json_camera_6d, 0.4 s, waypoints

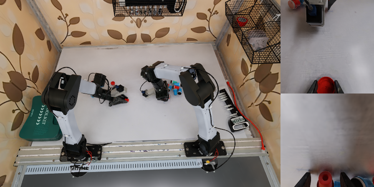R 149 19 946, 39 49 78, 1 -85 52, 44. L -85 37 937, 88 25 40, 1 84 -54, 25. Camera 831, -1 -52 -85
{"right": {"position": [0.149, 0.019, 0.946], "rotation": [-0.922, 0.194, 0.336, 0.012, -0.852, 0.524], "gripper": 0.044}, "left": {"position": [-0.085, 0.037, 0.937], "rotation": [0.476, -0.474, -0.740, 0.006, 0.844, -0.537], "gripper": 0.025}}

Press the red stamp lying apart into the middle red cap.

{"right": {"position": [0.149, 0.019, 0.947], "rotation": [-0.922, 0.195, 0.334, 0.013, -0.848, 0.530], "gripper": 0.023}, "left": {"position": [-0.085, 0.037, 0.937], "rotation": [0.476, -0.474, -0.740, 0.006, 0.844, -0.537], "gripper": 0.019}}
